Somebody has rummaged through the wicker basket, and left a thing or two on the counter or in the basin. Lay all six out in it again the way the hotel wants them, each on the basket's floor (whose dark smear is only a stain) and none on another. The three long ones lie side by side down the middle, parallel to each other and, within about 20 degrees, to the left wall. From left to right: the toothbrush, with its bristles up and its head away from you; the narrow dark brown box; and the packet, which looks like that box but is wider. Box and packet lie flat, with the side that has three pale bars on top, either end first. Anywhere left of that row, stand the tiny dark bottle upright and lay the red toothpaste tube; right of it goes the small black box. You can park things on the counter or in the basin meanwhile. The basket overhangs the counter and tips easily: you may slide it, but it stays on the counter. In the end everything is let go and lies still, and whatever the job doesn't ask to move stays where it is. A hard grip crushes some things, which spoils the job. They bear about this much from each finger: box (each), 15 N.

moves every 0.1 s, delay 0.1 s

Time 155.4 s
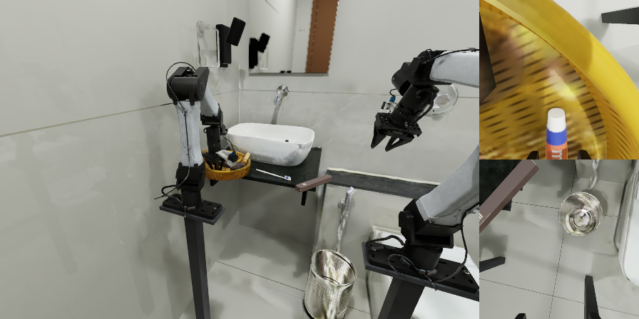C522 R606553403494591542596517478039 L476602465506600496439500421026

L502506499
L502506498
L502506498
L502505498
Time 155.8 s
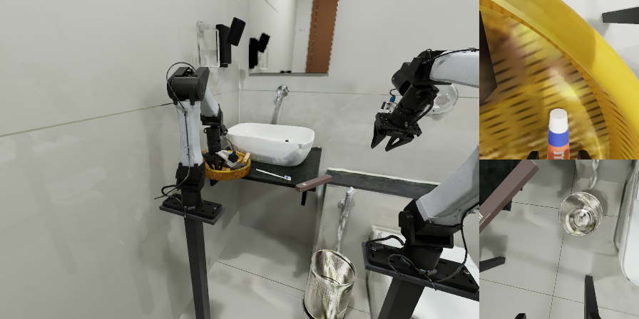C522 R606553403494591542596517478039 L476603465506600495439500421026

L502503499
hold
hold
hold
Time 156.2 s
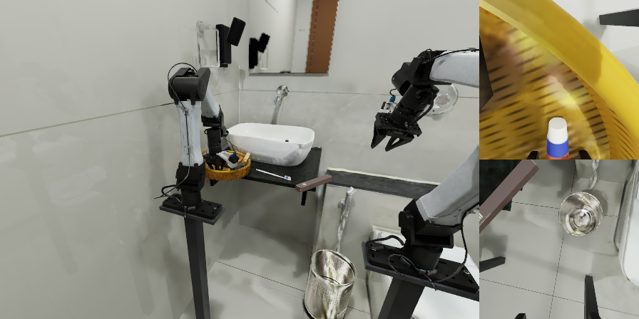C522 R606553403494591542596517478039 L476604464505600494439498420026

L500500500500501499495
L500499500500501499495
L500500500500501499495
L500500500500501499495
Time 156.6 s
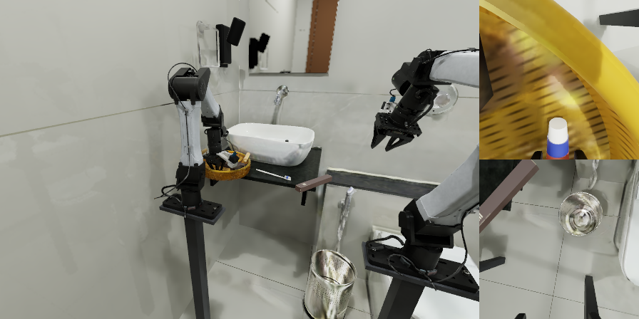C522 R606553403494591542596517478039 L476604464505600494440498420021

L501499500500501499495
L501499500500501499495
L501500500500501499495
L500500500500500500495
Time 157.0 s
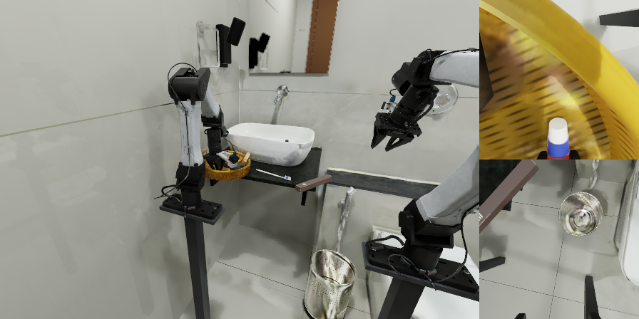C522 R606553403494591542596517478039 L476604464506600494439499421014

hold
hold
L500500500500500500508
hold
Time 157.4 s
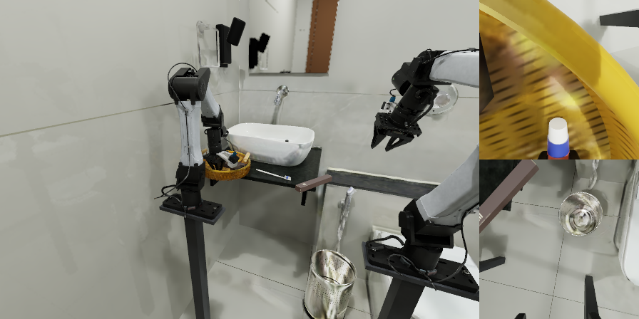C522 R606553403494591542596517478039 L476604464506600494439499421013

hold
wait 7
L500485500
L500470500
L498469504502492502500
